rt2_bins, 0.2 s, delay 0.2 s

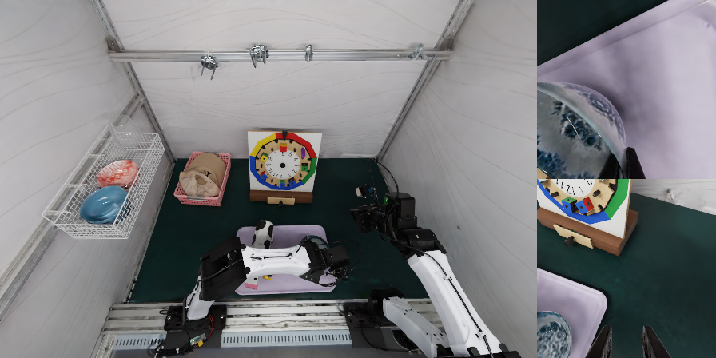R 274 -248 228, 73 27 -63, 36 -93 2, 27. L 150 -98 72, 34 -14 -93, -87 32 -37, 5. Camera -121 64 881, 64 -1 -77, -2 -100 0

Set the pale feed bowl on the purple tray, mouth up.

0 128 128 128 128 128 128 177 128 128 127 129 128 128 255
